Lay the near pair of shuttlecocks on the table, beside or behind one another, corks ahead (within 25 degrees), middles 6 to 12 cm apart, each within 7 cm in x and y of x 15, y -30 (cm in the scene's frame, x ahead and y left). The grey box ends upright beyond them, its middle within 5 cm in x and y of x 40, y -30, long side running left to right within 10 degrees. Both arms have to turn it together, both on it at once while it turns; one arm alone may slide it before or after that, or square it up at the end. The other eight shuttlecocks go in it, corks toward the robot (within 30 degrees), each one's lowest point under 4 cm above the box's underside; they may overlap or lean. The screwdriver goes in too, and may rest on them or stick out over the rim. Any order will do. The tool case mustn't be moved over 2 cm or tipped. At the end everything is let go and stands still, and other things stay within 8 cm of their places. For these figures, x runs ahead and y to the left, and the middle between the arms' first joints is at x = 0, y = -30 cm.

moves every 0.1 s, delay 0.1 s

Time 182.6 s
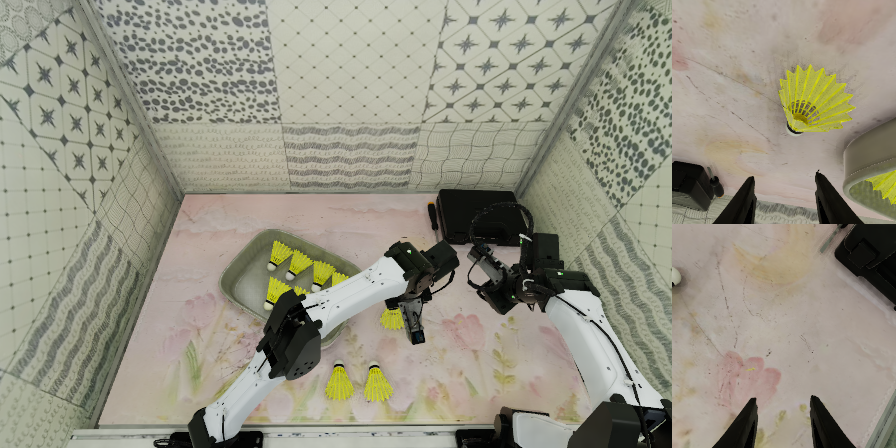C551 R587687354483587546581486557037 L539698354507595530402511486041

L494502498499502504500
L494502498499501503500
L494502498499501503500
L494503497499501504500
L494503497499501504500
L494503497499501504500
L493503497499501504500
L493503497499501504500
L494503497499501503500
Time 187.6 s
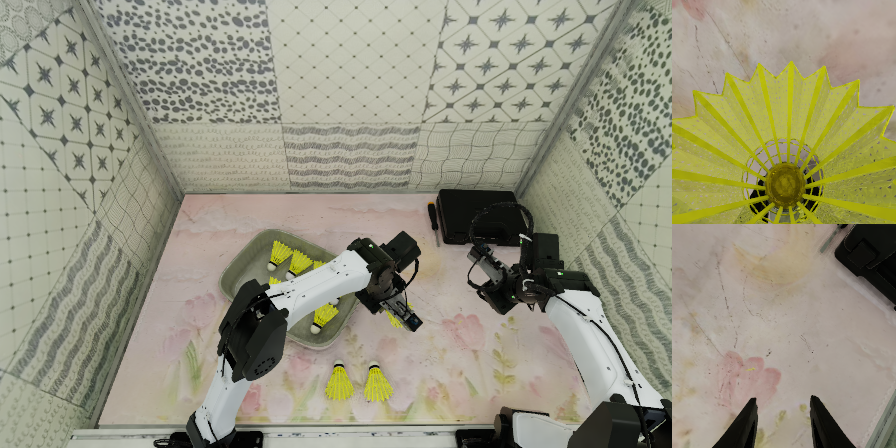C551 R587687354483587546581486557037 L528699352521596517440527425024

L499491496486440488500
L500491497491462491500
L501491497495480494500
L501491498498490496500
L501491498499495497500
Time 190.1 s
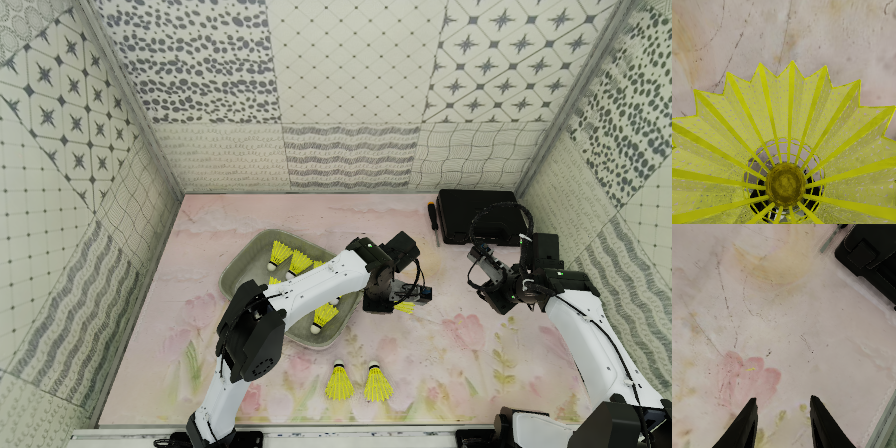C551 R587687354483587546581486557037 L527698350521596517487520403024

L501498500
hold
hold
L486499504498496500500
L472499507496492501500
L463499510495490501500
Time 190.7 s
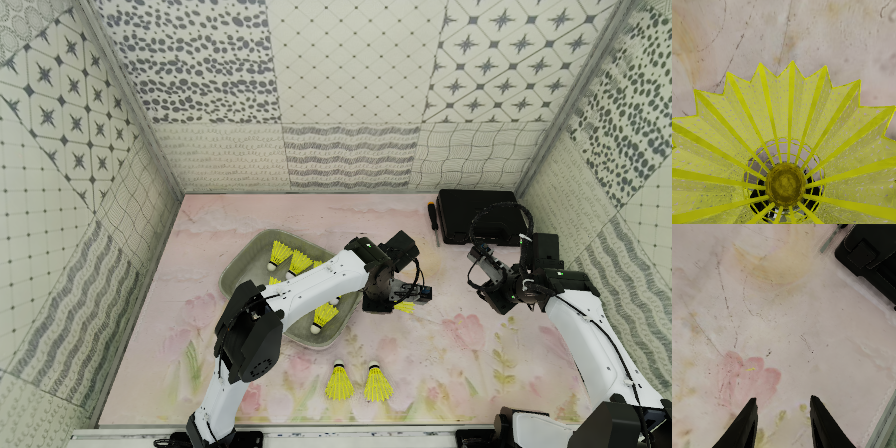C551 R587687354483587546581486557037 L525698350521597516489518402024

L456498514495487501500
L453499514494486502500
L453501511493486502500
L453502510492485503500
L452503508491484503500
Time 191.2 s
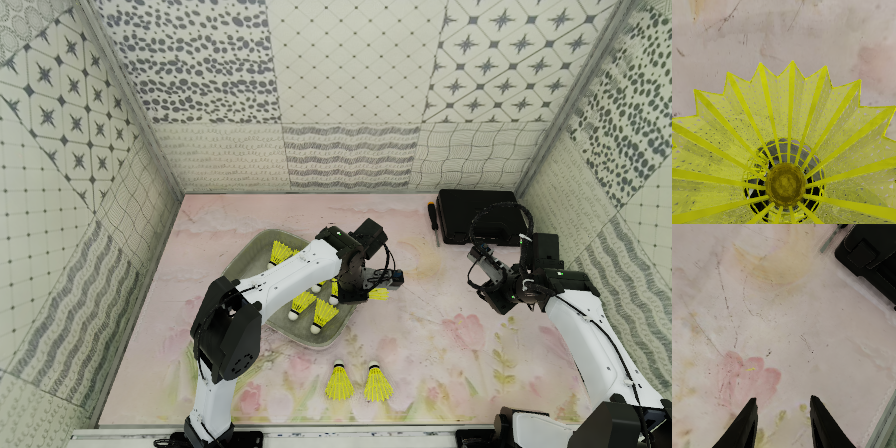C551 R587687354483587546581486557037 L508697356517598514507513401024

L457502506491485504500
L456502505491484504500
L455502505491483504500
L460501504491484504500
L458501504491483505500
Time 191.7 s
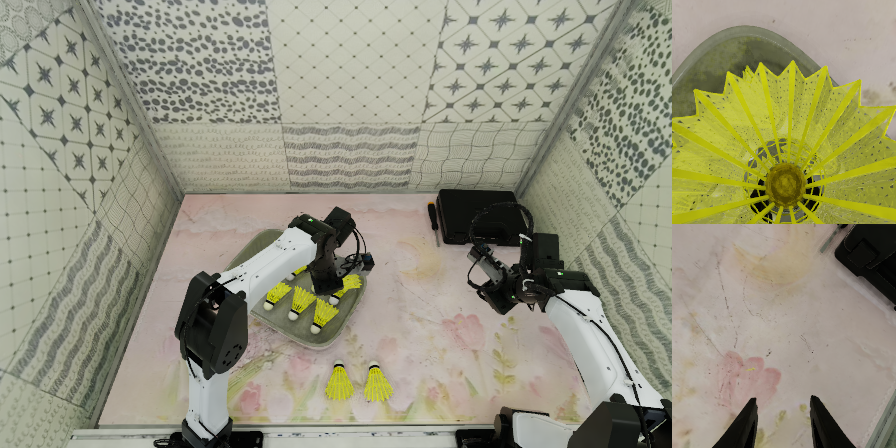C551 R587687354483587546581486557037 L492697361512599508528505404024

L457501504491483505500
L462500503492485505500
L460500506492484505500
L458500507492483506500
L462500506493485506500
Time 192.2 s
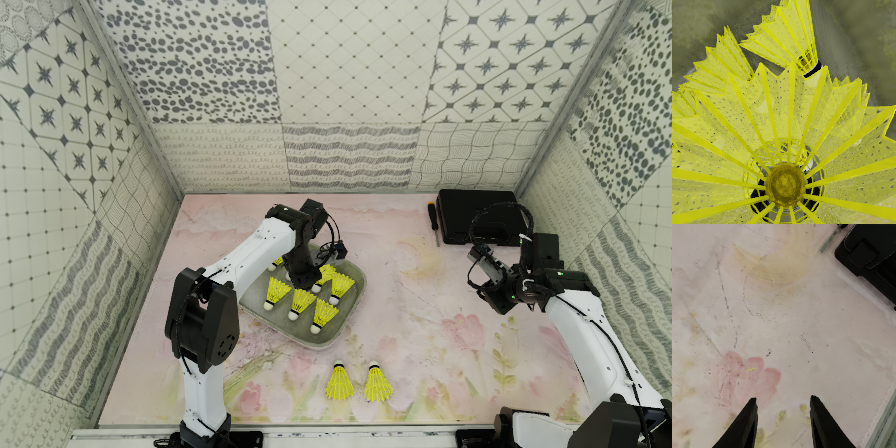C551 R587687354483587546581486557037 L477697363507600503547499412024

L458504506492484507500
L456507506491483508500
L458508506491485509500
L454510507491484509500
L452511506491485510500
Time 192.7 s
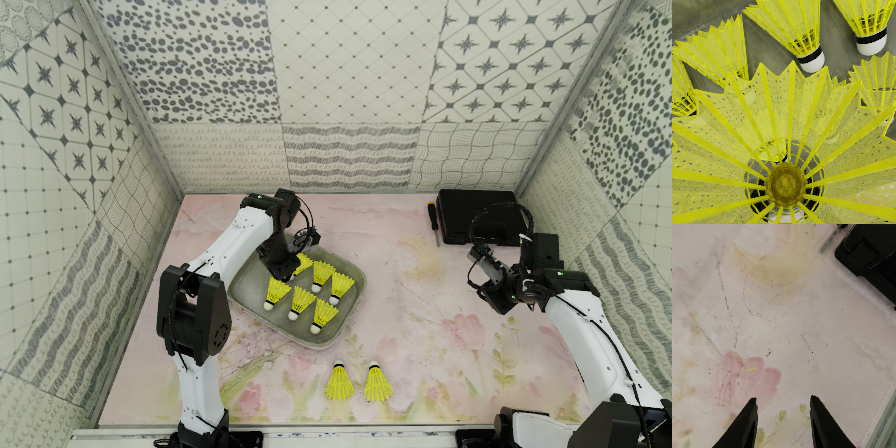C551 R587687354483587546581486557037 L463695367503600499564498423024

L452511505491485510500
L451516505491485510500
L451521504491486510500
L451526503491486509500
L460535500492489508500
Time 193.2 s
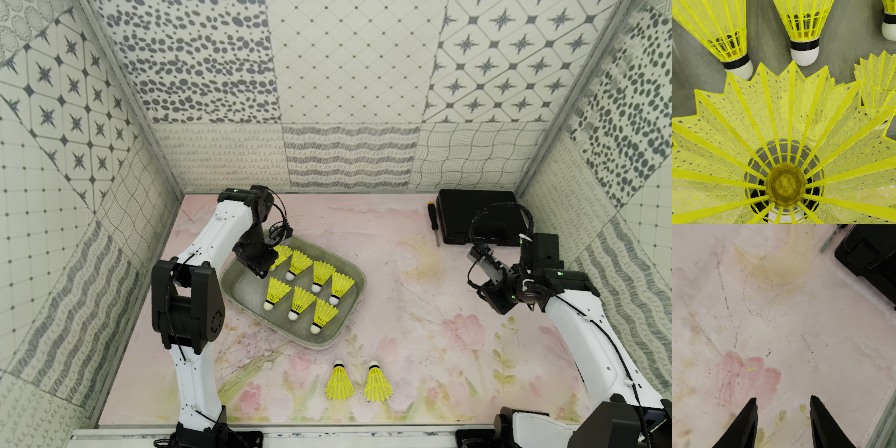C551 R587687354483587546581486557037 L446699371497600494578499438024

L470544496493491507500
L480545494494495506500
R485501500497505502500 L486542496495497505500
R470503500495509504500 L489538500497498504500
R465503499494511505500 L489534500498499504500
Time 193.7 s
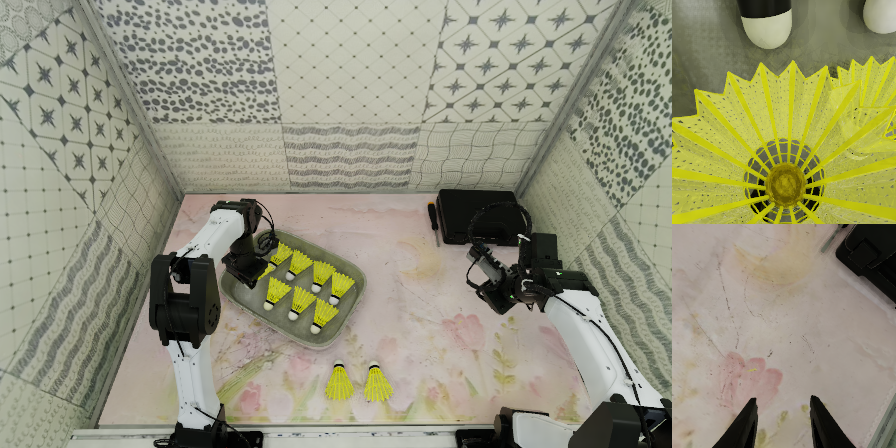C551 R583688353482588544581488557037 L441710369494599490583499444024

R465502500492517507500 L489531498497499503500
R467501501492522508500 L489528498497499503500
R472499502493521506500 L489523498496499503500
R471498502492523507500 L490521497496499503500
R470498502491526507500 L490520496495500503500
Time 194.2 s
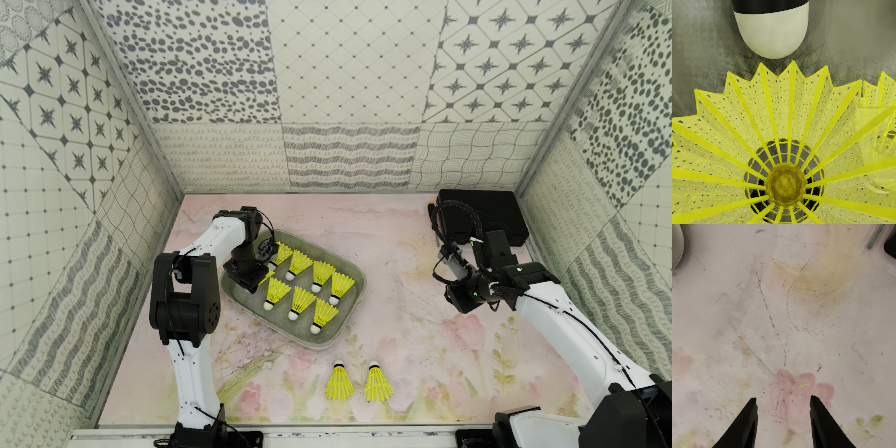C551 R567690352480591536589501545037 L440716370494599491583500444024

R477497503493521506500 L491518495495500503500
R474499501492523506500 L491516495495500503514
R472499501491525506500 L490515494495500503514
R467499502491526506505 L491499494494500503510
R467499501491525506505 L491484495494500503500
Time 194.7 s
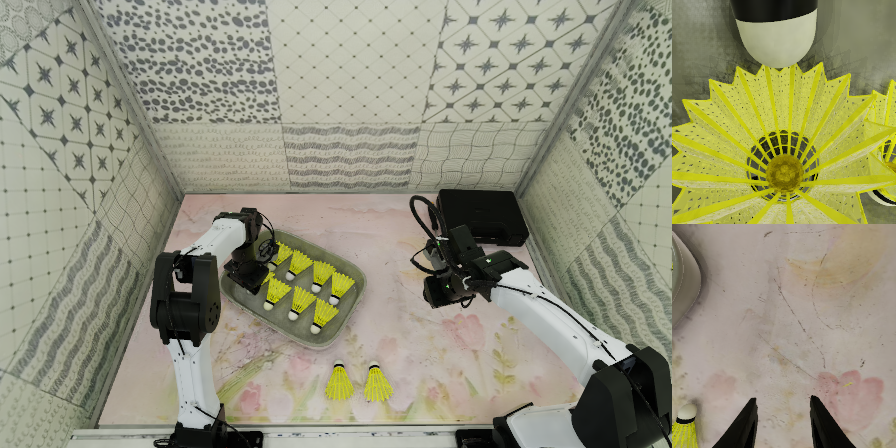C551 R553691352480594529596513524039 L440717370494599492583501444037

R476499501492524505500 L492475495494500503500
R479498501493523504500 L492466496496499501500
R479499501493522503500 L493462493497499499500
R476499501492521503500 L493456492498499497500
R484499501495516502500 L493465492498499497500
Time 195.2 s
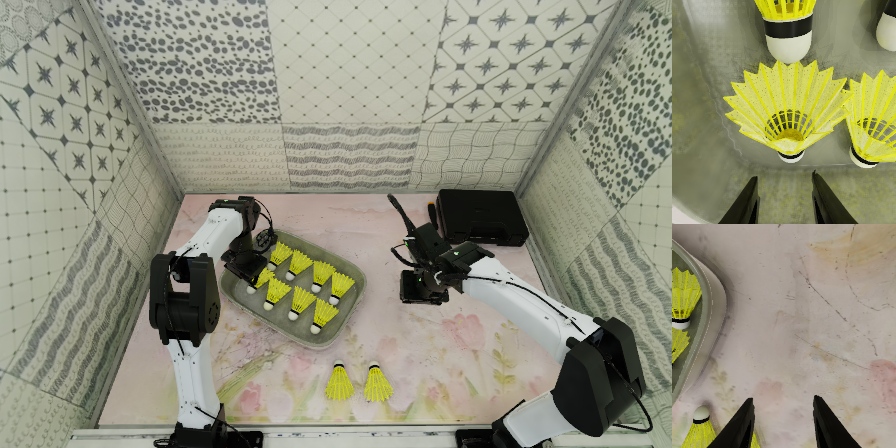C551 R541692351480595523598521499041 L440705372495600493584501445037

R481499501494517502500 L491468502501498492506
R476500499492519502500 L490473512502498488506
R474499501493518502500 L490478515503499488500
R469502500492519502500 L488488523504499486500
R470502498491521502500 L490504524501501485500
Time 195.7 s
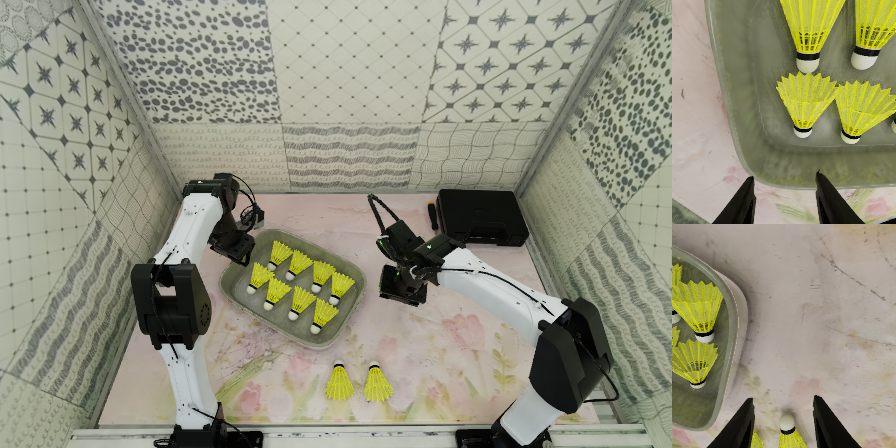C551 R531693352481596518595523479041 L436690379507600506586497449042

R471502498492519502500 L491511525500501485500
R474504498493517501500 L493518523500501487500
R481506498493515501500 L497519518499502489500
R483506499494513500500 L499517517500502491500
R486506499495510500500 L498515517501502492500
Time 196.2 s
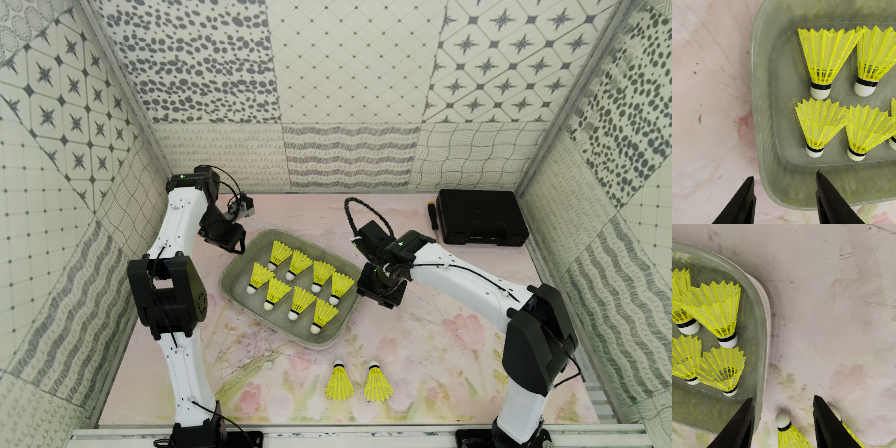C551 R519696352480597513589523461041 L433693388521597510585486450042

R488504498497508500500 L497515514501501493500
R491503498497507499500 L496515513500501494500
R491502499498506499500 L496514513500501495500
R491502501498505499500 L496515513500501496500
R492503499498505499500 L496516511500501496500
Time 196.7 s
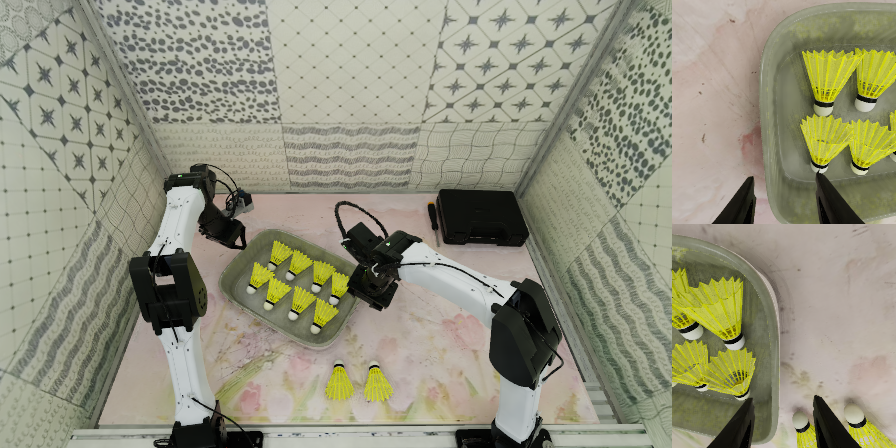C551 R515697352481597512586523453041 L433694392527596512584483449042

R493503499498504499500 L495515510500501496500
R496502499498503499500 L495514508500501497500
R498500499 L495513506
L496512505
L496513503
